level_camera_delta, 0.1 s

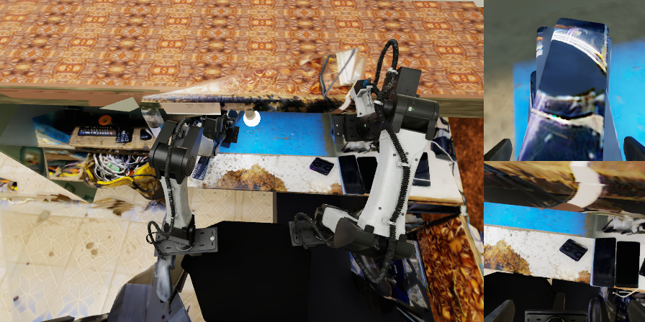R 288 561 389, -4 88 48, 100 1 8, 94. L -80 850 617, 21 58 79, 96 2 -27, 94. Camera 875, -1 88 47, 100 1 0

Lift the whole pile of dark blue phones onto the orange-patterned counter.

L499505497498502498500
